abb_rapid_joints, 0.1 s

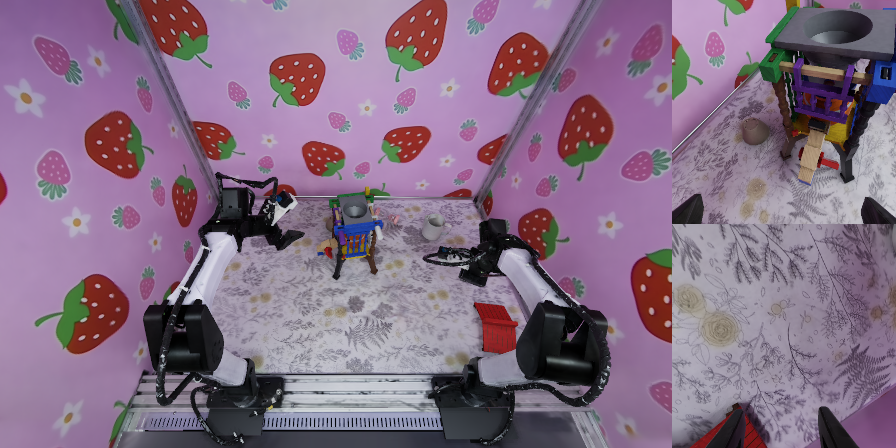R joints -10 83 61 -51 -2 -72, 308 -351 119, 30 -2 -95, 85 -45 27, 44. L joints 0 86 76 -33 44 45, 396 186 267, 51 -71 -49, -85 -50 -15, 94. Camera -124 55 882, 64 0 -77, 0 -100 -1
T_ROB_R: MoveAbsJ [-9.6,83.2,60.6,-50.6,-2.5,-72.5], vmax, fine, tool0;
T_ROB_R: g_MoveTo 44.0;
T_ROB_L: MoveAbsJ [0.5,86.2,75.7,-33.2,44.3,44.7], vmax, fine, tool0;
T_ROB_L: g_MoveTo 94.0;

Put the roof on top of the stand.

T_ROB_R: MoveAbsJ [-7.2,78.6,58.9,-62.4,7.6,-78.4], vmax, fine, tool0;
T_ROB_L: g_MoveTo 94.4;
